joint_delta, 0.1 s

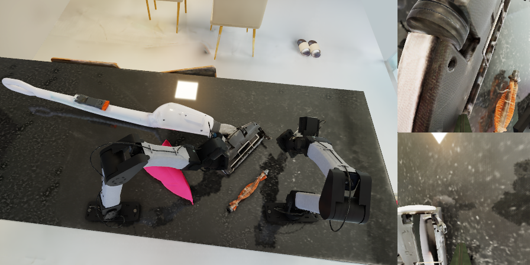R joints -6 72 34 -24 -16 46, 281 -333 69, 48 22 -85, -61 -60 -51, 0. L joints -66 110 64 -2 2 -59, 189 -100 61, 23 -62 -75, -23 -78 58, 0. Camera -198 28 989, 50 -1 -87, 0 -100 1

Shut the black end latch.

R499563487560481485500 L500511485487487497500
